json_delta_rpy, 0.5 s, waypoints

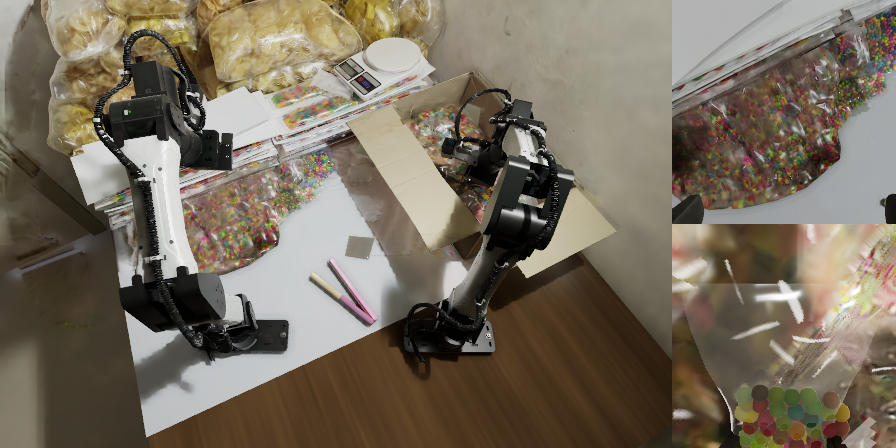R 393 -322 89, 30 15 -94, 88 -42 21, 40. L 274 276 306, 46 0 -89, 0 -100 -1, 94. Camera -198 8 896, 48 2 -88, 1 -100 -1

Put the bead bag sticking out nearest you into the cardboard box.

{"right": {"position": {"x": 0.2, "y": -11.6, "z": 7.5}, "rotation": {"roll": -1.0, "pitch": -1.2, "yaw": -2.1}, "grip": 0.37}, "left": {"position": {"x": 0.0, "y": 0.0, "z": 0.1}}}
